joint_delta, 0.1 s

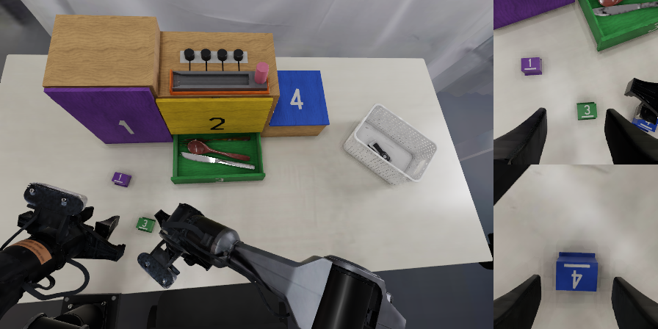R joints 65 120 -83 13 54 -79, 153 89 53, -12 14 -98, 72 70 1, 54. L joints -18 51 -42 -4 56 5, 207 217 210, 46 -18 -87, -37 -93 0, 43. Camera 150 -6 707, 29 -10 -95, -5 -99 9

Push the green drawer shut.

R498497494492511508501 L500500500500500500501
